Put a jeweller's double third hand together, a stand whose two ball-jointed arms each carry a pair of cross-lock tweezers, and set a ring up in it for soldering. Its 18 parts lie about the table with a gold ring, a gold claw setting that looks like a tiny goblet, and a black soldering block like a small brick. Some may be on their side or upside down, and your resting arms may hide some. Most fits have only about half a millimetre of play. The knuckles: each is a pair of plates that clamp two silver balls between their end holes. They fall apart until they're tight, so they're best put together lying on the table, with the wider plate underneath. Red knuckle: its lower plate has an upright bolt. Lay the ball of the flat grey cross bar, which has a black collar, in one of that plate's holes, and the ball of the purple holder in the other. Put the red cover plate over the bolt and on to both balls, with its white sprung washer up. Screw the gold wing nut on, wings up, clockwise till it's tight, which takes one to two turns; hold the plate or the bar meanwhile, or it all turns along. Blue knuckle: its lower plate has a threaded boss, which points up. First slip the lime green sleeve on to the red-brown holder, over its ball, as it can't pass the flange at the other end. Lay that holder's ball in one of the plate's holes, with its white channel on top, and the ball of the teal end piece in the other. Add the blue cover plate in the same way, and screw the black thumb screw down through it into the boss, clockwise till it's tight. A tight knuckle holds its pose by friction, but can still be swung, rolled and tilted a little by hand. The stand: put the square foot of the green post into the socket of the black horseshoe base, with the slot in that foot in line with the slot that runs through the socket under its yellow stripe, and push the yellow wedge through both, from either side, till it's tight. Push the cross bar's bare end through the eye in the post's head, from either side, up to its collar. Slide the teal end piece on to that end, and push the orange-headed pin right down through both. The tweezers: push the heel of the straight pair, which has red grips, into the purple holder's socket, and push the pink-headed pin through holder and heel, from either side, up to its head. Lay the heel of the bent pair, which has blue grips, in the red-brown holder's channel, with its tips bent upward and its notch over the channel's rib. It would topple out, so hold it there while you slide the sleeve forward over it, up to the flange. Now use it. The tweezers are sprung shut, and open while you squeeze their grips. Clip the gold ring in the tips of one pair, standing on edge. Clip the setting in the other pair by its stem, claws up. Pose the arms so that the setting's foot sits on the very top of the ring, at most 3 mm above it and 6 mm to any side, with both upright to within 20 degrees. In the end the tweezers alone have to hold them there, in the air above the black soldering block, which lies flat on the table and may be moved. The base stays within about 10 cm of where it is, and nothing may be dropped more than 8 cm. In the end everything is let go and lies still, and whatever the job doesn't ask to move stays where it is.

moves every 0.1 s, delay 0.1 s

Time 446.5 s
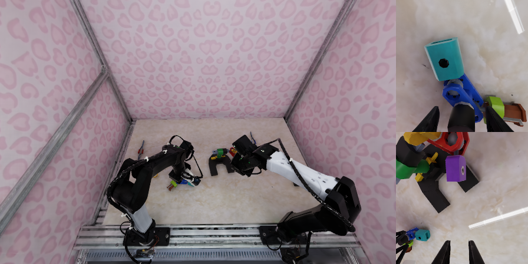C549 R545684352478593529581534452021 L477707350501600502446502416053

L498497498
L498491499
L498491499499477500500
L499491500500455500500
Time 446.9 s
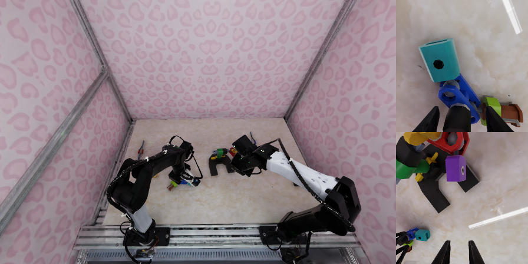C549 R545684352478593529581534452021 L476708349500600500447500415053

L501491502501436499500
L502491503501426499500
L501491505502421499500
L501491505502419499500
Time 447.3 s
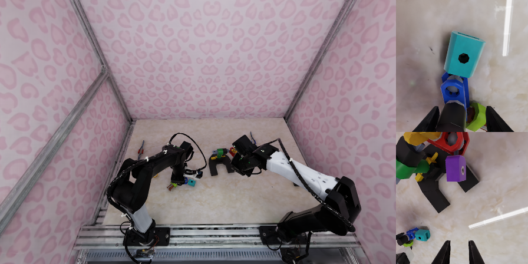C549 R545684352478593529581534452021 L475707348499600499500499400053

L501491506502418499500
L502491506502417499500
L502491506502417499500
L502491506503416499500
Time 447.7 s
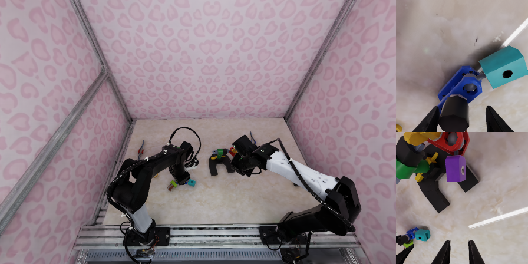C549 R545684352478593529581534452021 L475707348499600498569500428053

L502492507503416499500
L502492507503416499500
L502492507503416499500
L502492507503416499500
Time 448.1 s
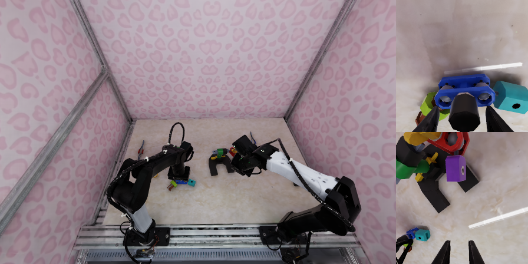C549 R545684352478593529581534452021 L475707348499600498600501498053

L502492507503416499500
L502492507503416499500
L502492507503439499500
L502492507503462499500
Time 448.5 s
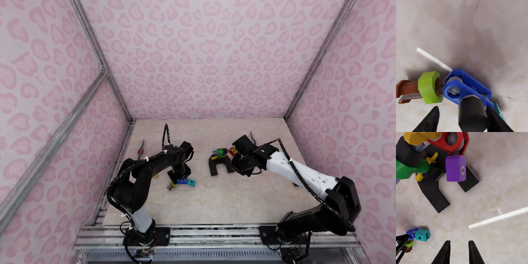C549 R545684352478593529581534452021 L475707348499600498573502568053

L501492507503480499500
L501492507503489499500
L501492507503494500500
L502492507503496500500
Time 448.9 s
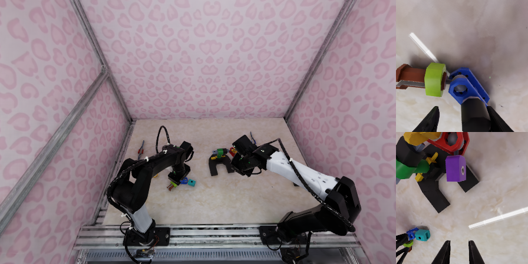C549 R545684352478593529581534452021 L475707348500600498556502583053

L501492506503498500500
L499495503
L498497501
L498499500
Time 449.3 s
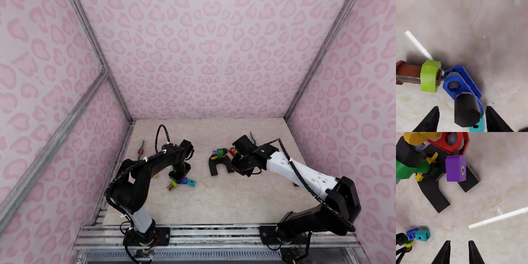C549 R545684352478593529581534452021 L476705350501600500553499585053

L498500500
L498501499
hold
hold
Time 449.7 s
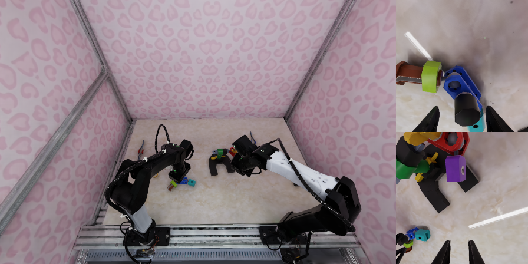C549 R545684352478593529581534452021 L476705350501600501553499585053

hold
hold
L500504501499501500488
L500507503499501500488
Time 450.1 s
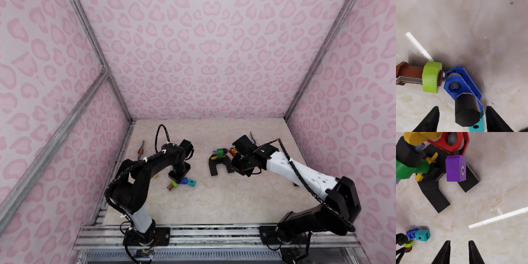C549 R545684352478593529581534452021 L476705350500600501553499585051

L500507503499501500493
L501507502
L501506502499501500460
L501506502499501500460
